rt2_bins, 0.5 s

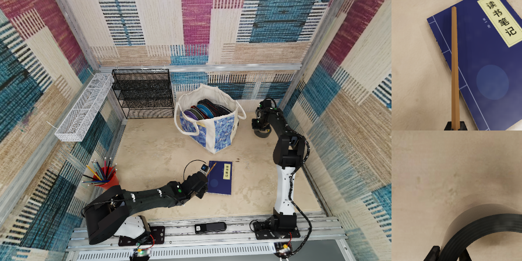R 558 -350 65, 39 -3 -92, -9 -100 0, 18. L 211 27 63, 55 -41 -73, -60 -80 0, 5. Camera -133 66 869, 65 -2 -76, -4 -100 0

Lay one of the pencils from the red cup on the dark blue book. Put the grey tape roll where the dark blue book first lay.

0 128 128 118 128 128 128 147 122 96 103 129 128 118 255
